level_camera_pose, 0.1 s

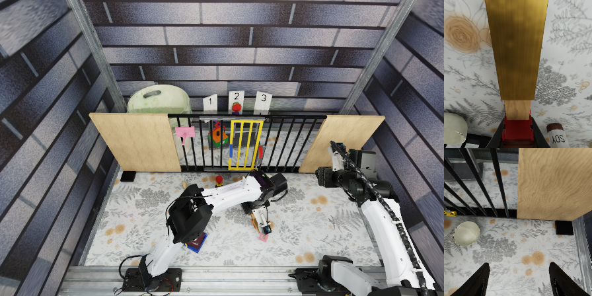R 391 656 434, -1 72 70, 100 -2 4, 67. L 124 817 368, -4 98 17, -94 2 -35, 23. Camera 886, 1 77 64, 100 -1 0
R598664358499572570600498504067 L531704342496598517406502465023

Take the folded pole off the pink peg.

R598664358499572570600498504068 L530705341493599513406498466000
